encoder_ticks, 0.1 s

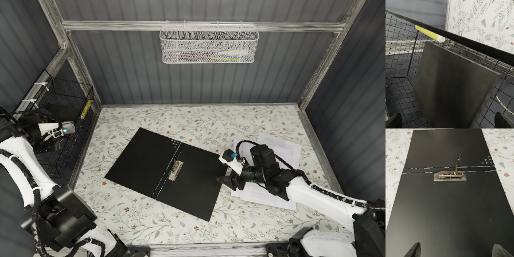R joints 30 72 35 -1 -27 -20, 259 -63 143, 37 75 -55, 89 -45 0, 68. L joints 46 91 96 -55 34 116, 347 528 315, 77 1 -63, -63 -12 -77, 92. Camera -120 61 880, 63 -2 -78, -2 -100 0
2387,2872,2451,2033,1745,1822,68,2571,3078,3145,1427,2430,3362,92

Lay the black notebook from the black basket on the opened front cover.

2387,2872,2451,2033,1745,1822,68,2557,3090,3128,1442,2426,3359,92
